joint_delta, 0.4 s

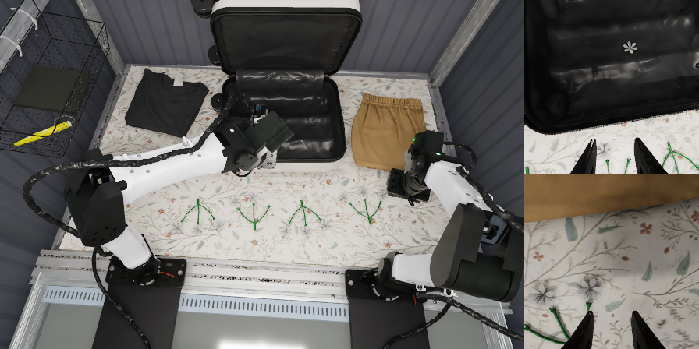R joints -11 78 42 -41 2 3, 250 -360 59, 23 -8 -97, -24 -97 2, 34. L joints -53 94 75 -44 -24 -44, 290 32 167, 57 -9 -82, -8 -100 5, 34. Camera -144 1 862, 47 2 -88, 6 -100 0

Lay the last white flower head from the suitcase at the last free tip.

R449462540425470423501 L598649701435662629501
